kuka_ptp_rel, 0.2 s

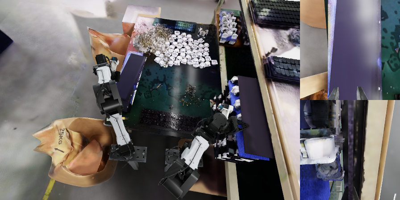R joints -37 43 14 28 48 -90, 132 -413 326, 10 -100 -1, 0 -1 100, 4. L joints 23 118 91 -41 21 27, 463 292 178, 47 -18 -87, -17 -98 11, 26. Camera -152 43 1049, 47 2 -88, 7 -100 2

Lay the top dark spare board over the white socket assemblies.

R: PTP_REL {A1 -1.32, A2 0.79, A3 -1.27, A4 2.03, A5 -1.62, A6 0.29}
R: GRIP(0.0)
L: GRIP(25.7)
